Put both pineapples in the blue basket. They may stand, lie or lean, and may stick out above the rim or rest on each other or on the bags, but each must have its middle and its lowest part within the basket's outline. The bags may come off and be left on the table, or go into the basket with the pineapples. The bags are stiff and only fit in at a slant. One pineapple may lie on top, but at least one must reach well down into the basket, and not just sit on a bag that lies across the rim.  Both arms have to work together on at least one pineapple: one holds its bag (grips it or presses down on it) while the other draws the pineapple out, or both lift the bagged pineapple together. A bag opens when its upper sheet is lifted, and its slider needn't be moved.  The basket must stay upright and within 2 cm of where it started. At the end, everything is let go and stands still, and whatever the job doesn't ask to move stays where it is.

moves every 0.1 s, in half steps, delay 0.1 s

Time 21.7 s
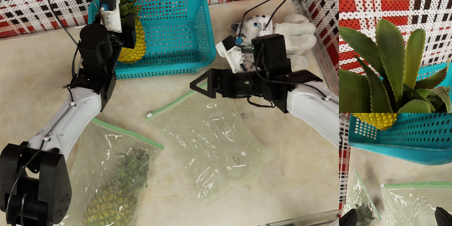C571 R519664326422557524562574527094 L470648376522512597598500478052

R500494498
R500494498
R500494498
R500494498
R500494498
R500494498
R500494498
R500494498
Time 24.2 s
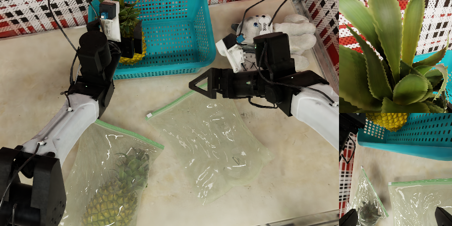C571 R517656323420555524560574529094 L468651369522520596598500478093

R481470448491516497479 L466382414496490488500
R490492461491516495489 L469426434492490489500
R487498460491520497478 L463466433478486489500
R485494456496524499478 L458486428467482487500
R486494466498524498488 L459494438468484489500
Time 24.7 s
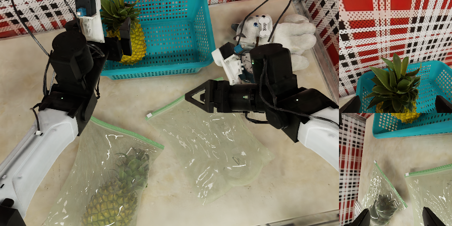C571 R512649311420555526560576524059 L464633356519521596598496482093

R482486464500526500478 L452482433467482487500
R480488465500530502479 L448478430465478485500
R488498474500526500489 L456490440469482487500
R485504470500526500485 L451496439467480487487
R483508470502530502485 L447502438463478486487
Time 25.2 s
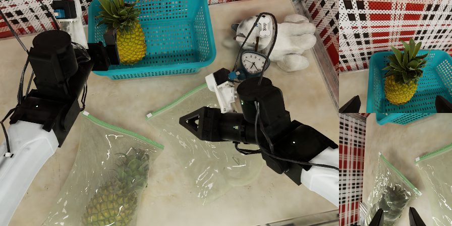C571 R506647297422554530561577518029 L456630345512537592599488492091

R491512481502528500492 L455502449468482489492
R484516474502526502495 L449492450469480487479
R485520480505528503495 L448484452469480487479
R490522486504526501500 L454482457476482488489
R484526476504526501495 L452484455473482486479
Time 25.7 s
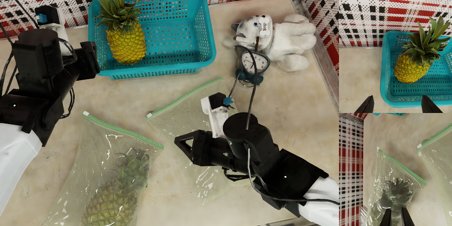C571 R502652286425555535562577511014 L448635338505556583598483506060

R483524481507528503500 L451492451469482485480
R485522482507526505500 L458490456473484486489
R485524480507526505500 L458496456471484486479
R486520488507528507500 L462508456469484485480
R483520485507526505500 L467510457469486485489
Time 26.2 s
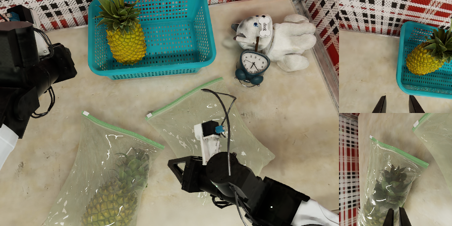C571 R498660275427556540563577507008 L438634333500567574596479519026

R492514501507524503500 L476514467476490488500
R495514509507524503491 L483524470474492490479
R497518509504524501491 L487530472474492490480
R496524501504520499500 L486524476476492492494
R496522503504518499500 L486518476480492491500
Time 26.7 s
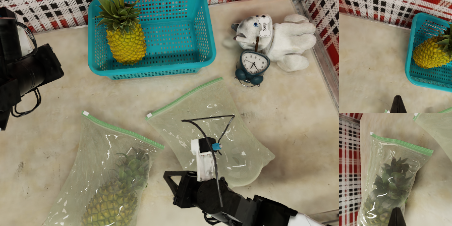C571 R495662269428553545561579504000 L433634329499575566594478527000

R499518508504518499500 L486514478485492492500
R500516510504516499500 L491514479485494492500
R499516508504516497500 L491512483485494492500
R501518506506516497500 L491510485487494492500
R501520506505514495500 L491512483487494494500
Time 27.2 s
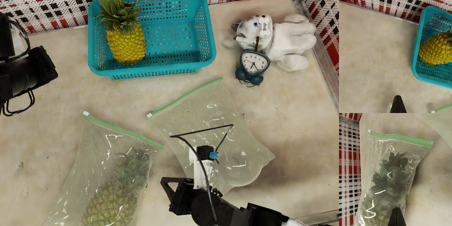C571 R493665266429552547560580502000 L430635327499580561592478532000

R504516512506514497500 L495512483489494494500
R507512517506512497500 L500510486491496495500
R507510519506512497500 L501508492493496495500
R507510517503510495500 L501506492493496495500
R505510517503510495500 L501506494493496495500
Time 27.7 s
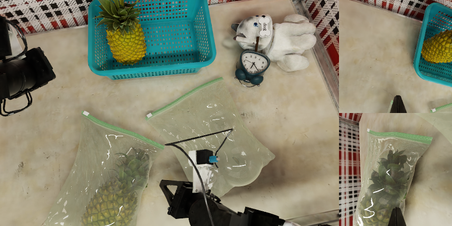C571 R493666265429552548560580501000 L429636326498581558592478534000

R505510517503510495500 L501506494495498495500
R505508515503508495500 L501506494495498497500
R502502512504506497500 L501504494
R501496508 L501504496
R499496504
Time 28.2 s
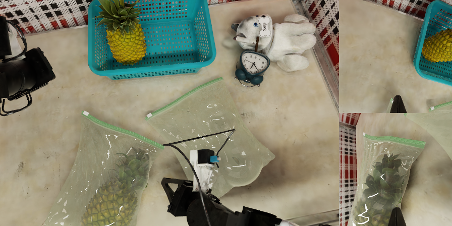C571 R494667267432553551562579500000 L429636325499583556591477535000

R496496503
R496496501
R496496501
R496494501
R496494501
R498496498
hold
